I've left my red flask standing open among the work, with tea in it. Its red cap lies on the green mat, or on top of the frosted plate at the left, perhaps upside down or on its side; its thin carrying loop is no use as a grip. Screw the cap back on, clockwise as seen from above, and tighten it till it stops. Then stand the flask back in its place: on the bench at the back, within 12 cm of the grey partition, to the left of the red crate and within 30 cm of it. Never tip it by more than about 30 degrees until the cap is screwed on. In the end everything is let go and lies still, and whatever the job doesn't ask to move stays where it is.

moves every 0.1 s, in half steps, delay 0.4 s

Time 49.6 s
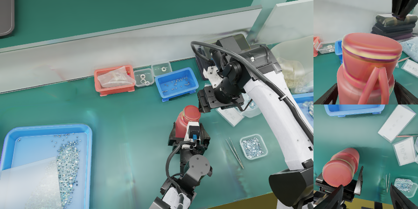C566 R544663318486599502596513524072 L526684313505520598600503494084

R524426520529504498500 L507504487498510502500
R521424517529504500500 L503506484498510502500
R519424516526504502500 L500512484497508503500
R517426514526504502500 L497514485497508503500
R515428516526504502500 L497512487497506503500
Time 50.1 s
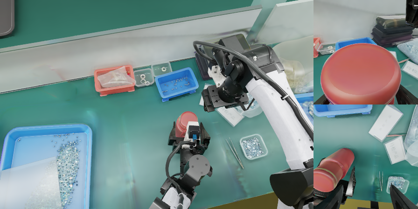C566 R549663319494600505597504522072 L527682313506519598600502494084

R509428514526504504500 L499512487497508503500
R503428513525502508500 L495512487497506503500
R500428510525502510500 L491510486497506505500
R498428510524502511500 L493512486497506505500
R498428508522502511500 L499510487497506503500
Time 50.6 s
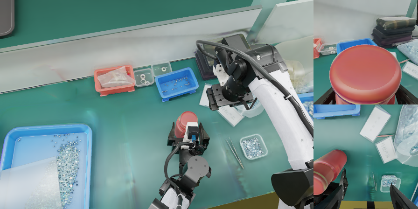C566 R553662320500600507598498521072 L526682312506518598600502494084

R498430508522502511500 L503512488497508503500
R496436507520502511500 L503514486497508503500
R495456503513500507500 L503514486495508503500
R493480503507500506500 L503514488495508503500
R496500501 L504510491498506502500
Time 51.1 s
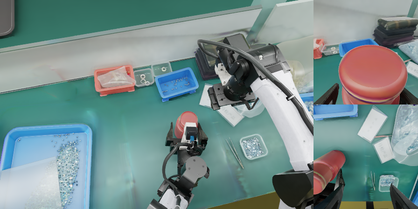C566 R554659321500599511598498520072 L524681312505518598600503494084

R496506501 L503506495
R496506501 L503504497
R498506502
R498506502
R500506502
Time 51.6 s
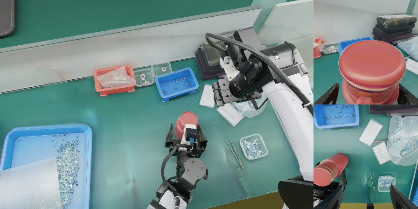C566 R554653321497598518598499520072 L524683311507519598600504492084

R500506502
R500506500
R500506500
R500506500
R500506498
R500506498 L503504505498500500500
R500506498 L504504509497498497500
R500506498 L507506516
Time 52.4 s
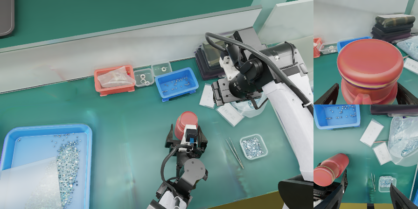C566 R553653321496598518598500520072 L524683311508519598600504491084

R500506498 L509502516499498494500
R500506498 L509498516501498494500
R500504500 L506504511
L504506511
L504506511
L506506511
L502510509
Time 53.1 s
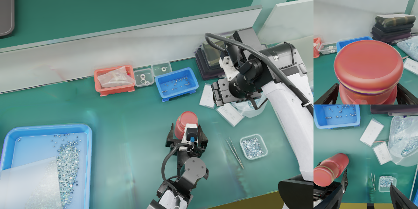C566 R553653321497598517598500520072 L525683311508520598600504491084

L499514504
L498512502
L500506502
L500502502
hold
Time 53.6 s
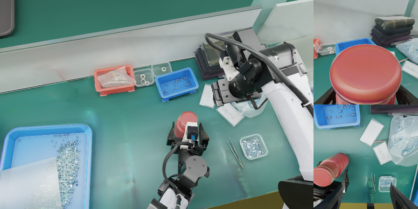C566 R553653321497598517598500520072 L526683312508520598600502491084

hold
hold
hold
hold
L500500500500500500460
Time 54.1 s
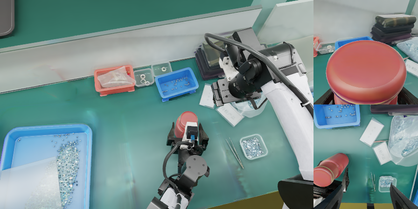C566 R553654321497598517598500520072 L526683313508520598600502492084

L500498500500500500460
L500498498500500500460
L500498498500500500460
L500498498500500500460
hold
hold
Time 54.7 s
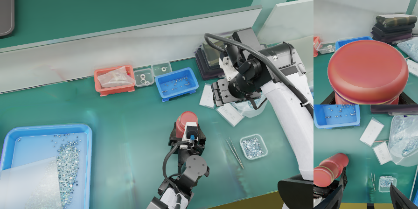C566 R553654321497598517598500520072 L525683313507520598600502492069

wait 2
L500474500
L500448500
L473440510500496498490
L448434523507490495490
L428428537511486494490
L419424541514484493490
L423418540516488493490
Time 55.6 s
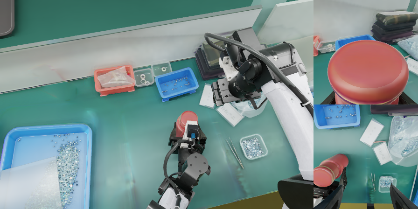C566 R553653322497598517598500520072 L525683312507526596600505491069

L427416541518490494490
L456420531518496494490
L456420531519496496490
L451418536519496496490
L433416543519492496490
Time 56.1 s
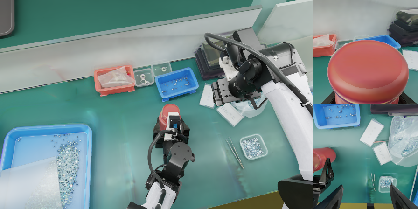C566 R553653322497598517598500520072 L509682318497528596600505502069

L449416536521494497490
L451414534521496498490
L447416537521496498490
L431412544521494498490
L449416536521494498490
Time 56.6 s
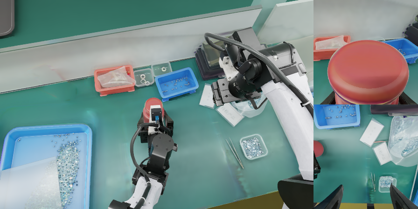C566 R553653322497598517598500520072 L494681323489529595599504510069

L449422534518496500490
L448426533518496500490
L430426540518494500490
L446430533518496502490
L446438533516496503490
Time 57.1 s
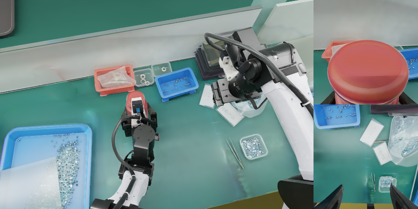C566 R553653322497598517598500520072 L482678328484529595599503515069

L445446535514498503490
L430448540514496503490
L446454533514496503490
L446464529511498505490
L444466533509498504490
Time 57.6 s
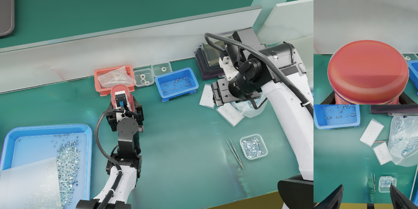C566 R553653322497598517598500520072 L469674333480526594598502520069

L428464537511496505490
L444460531511496505490
L444460531511498505490
L441462534511498505490
L426462537513496505490
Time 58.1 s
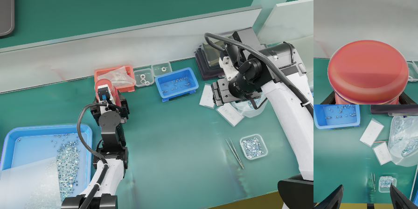C566 R553653322497598517598500520072 L455674337474526593596502526069

L443464528511496505490
L443468526511496507490
L440468532511496507490
L424470536511496507490
L441468526511496507490
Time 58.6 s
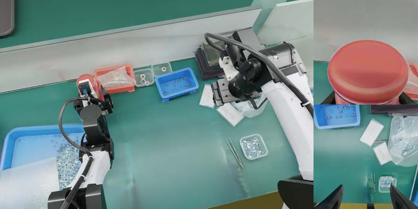C566 R553653322497598517598500520072 L441674341469526591595501532069

L441476524511496507490
L446484529509496506490
L444490533509494506490
L447488525509494506490
L465490519509498506490
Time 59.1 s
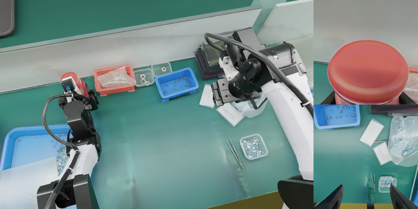C566 R553653322497598517598500520072 L428676344464526590593501537069

L484488517511500507490
L495486515513502507490
L497484516513502507490
L497490514509502506490
L497494512507502506490
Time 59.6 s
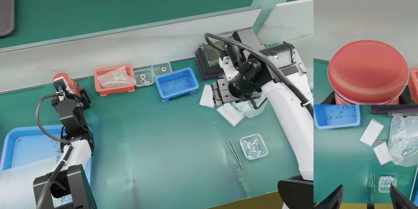C566 R553653322497598517598500520072 L420683346461527588591501541069

L500500510505502505490
L500504508505502505490
L498504508503502505490
L501508506
L501512506
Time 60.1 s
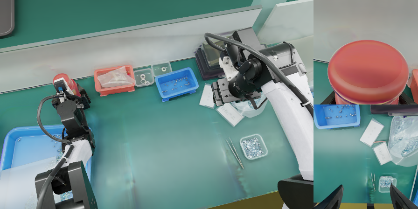C566 R553653322497598517598500520072 L420683348460523589591501541069

L501512506
L501512506
L501510504
L501510504
L501512504
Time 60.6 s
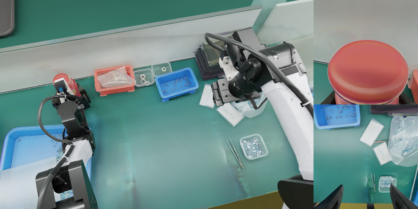C566 R553653322497598517598500520072 L420683348460522589591501541069

L501512504
L499510504
L502510502
L502510500
L502510500
L502510500
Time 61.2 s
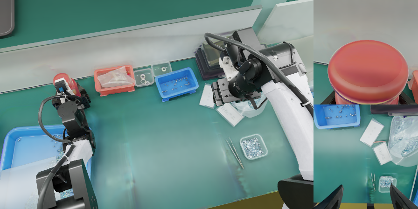C566 R553653322497598517598500520072 L420683348460520589591502540069

L502508500
L502508498
L502508498
L502508498
L500508498
L502508498
L502508498
L500506498498500500523
L500504498498500500523
L502502498498500500519
L498480500
L499448496504498501500
L502434490498498498500
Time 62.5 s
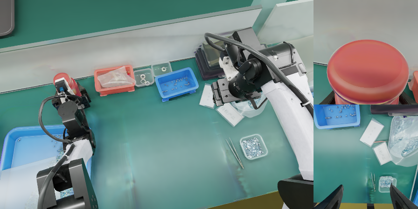C566 R553653322497598517598500520072 L420687348461523589592502540090

L511410470498498498500
L519382451504498499500
L521378449512498501500
L519388459516498503500
L518414467514498501500
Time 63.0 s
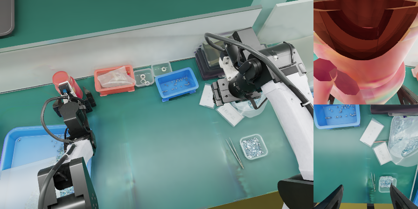C566 R553653322497598517598500520072 L421692346463534586592503539090

L515430470512496501500
L511430476512496501500
L511424480516496502500
L510420482516496503500
L510422482516496503500
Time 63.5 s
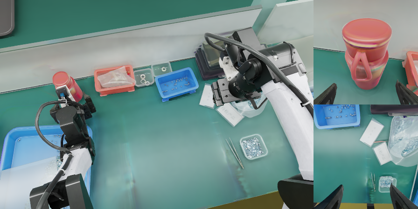C566 R553653322497598517598500520072 L424685337463536585592504539091

L510420484516496503500
L511422488518496504500
L508424493518496504500
L507428495518496504500
L507426497516496502500
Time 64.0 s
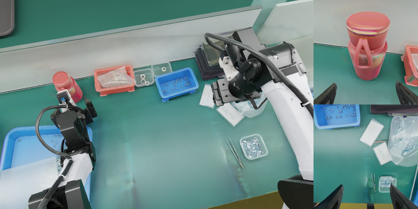C566 R553653322497598517598500520072 L425685333463538585592504539091

L506426499518496502500
L506424499518496504500
L506434501516498503500
L502454498510496502500
L497478497504496501500
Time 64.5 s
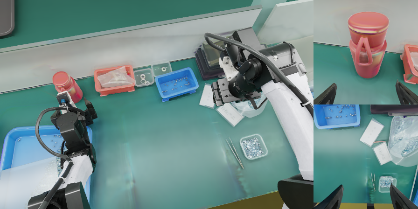C566 R553653322497598517598500520072 L426684332463537585592504538091

L497496497
L498502498
hold
hold
hold
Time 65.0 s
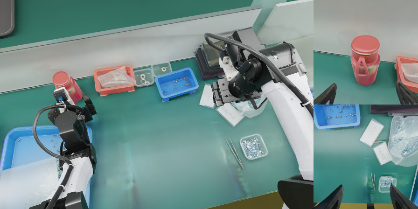C566 R553653322497598517598500520072 L426675333462531587592502540091

hold
hold
hold
hold
hold
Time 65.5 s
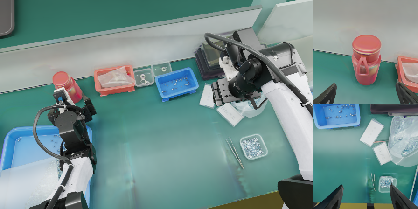C566 R553653322497598517598500520072 L426675332461531587592502540091

hold
hold
hold
hold
hold
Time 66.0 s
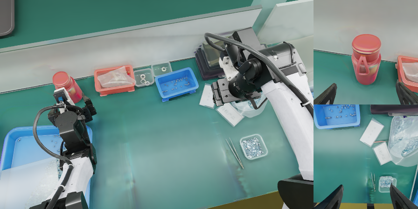C566 R553653322497598517598500520072 L426675332461531587592502540091

hold
hold
hold
hold
hold
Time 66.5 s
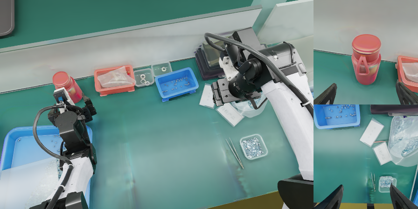C566 R553653322497598517598500520072 L426675332461531587592502540091

done
